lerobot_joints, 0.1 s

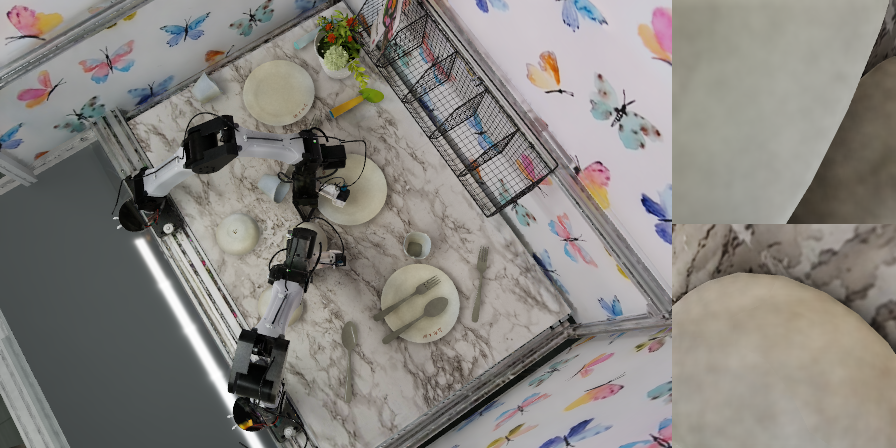R joints 42 101 52 -15 -5 80, 267 -30 34, 27 38 -88, -51 -72 -47, 92. L joints -23 136 97 -61 43 13, 326 44 12, -38 -57 -73, -40 -61 68, 0. Camera 197 -303 1445, 13 20 -97, 84 -54 0
{"right_j1.pos": 41.6, "right_j2.pos": 100.5, "right_j3.pos": 52.2, "right_j4.pos": -14.9, "right_j5.pos": -5.2, "right_j6.pos": 80.3, "right_grip.pos": 99, "left_j1.pos": -23.3, "left_j2.pos": 135.5, "left_j3.pos": 97.3, "left_j4.pos": -61.0, "left_j5.pos": 42.9, "left_j6.pos": 13.5, "left_grip.pos": 0}

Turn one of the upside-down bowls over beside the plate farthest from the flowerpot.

{"right_j1.pos": 42.0, "right_j2.pos": 101.3, "right_j3.pos": 54.8, "right_j4.pos": -11.3, "right_j5.pos": -6.0, "right_j6.pos": 80.1, "right_grip.pos": 100, "left_j1.pos": -24.0, "left_j2.pos": 135.5, "left_j3.pos": 97.0, "left_j4.pos": -61.0, "left_j5.pos": 41.8, "left_j6.pos": 13.5, "left_grip.pos": 0}
